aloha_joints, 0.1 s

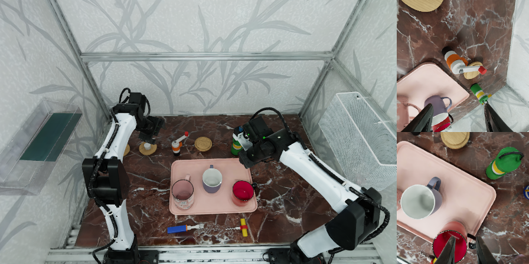R joints 30 89 84 -61 1 0, 314 -129 201, 34 19 -92, 49 -87 0, 23. L joints -2 114 111 -66 23 -70, 449 216 191, 28 -42 -86, 82 -37 44, 63. Camera -116 57 889, 64 -1 -77, -1 -100 0
[-0.028, 1.987, 1.931, -1.159, 0.398, -1.224, 0.65, 0.523, 1.547, 1.465, -1.063, 0.015, -0.003, 0.24]

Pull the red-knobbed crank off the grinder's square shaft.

[-0.020, 2.210, 2.161, -1.331, 0.472, -1.707, 0.64, 0.521, 1.539, 1.437, -1.035, -0.015, -0.028, 0.25]
